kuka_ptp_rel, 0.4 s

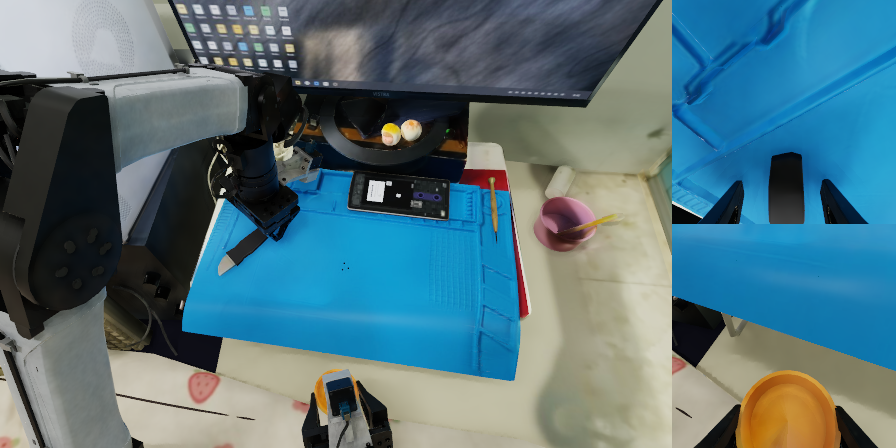R joints 93 121 26 31 57 62, 130 26 -54, 83 28 -48, 29 -95 -5, 63. L joints -16 121 88 -61 -3 24, 368 151 18, -4 8 -100, -66 -75 -4, 55. Camera 39 -3 542, 53 7 -84, 6 -100 -4

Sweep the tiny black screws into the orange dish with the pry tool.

R: PTP_REL {A1 0.04, A2 -0.03, A3 0.10, A4 -0.13, A5 -0.19, A6 -0.29}
R: GRIP(22.0)
L: PTP_REL {A1 -0.03, A2 -0.06, A3 0.13, A4 -0.19, A5 0.00, A6 -0.03}
L: GRIP(54.5)
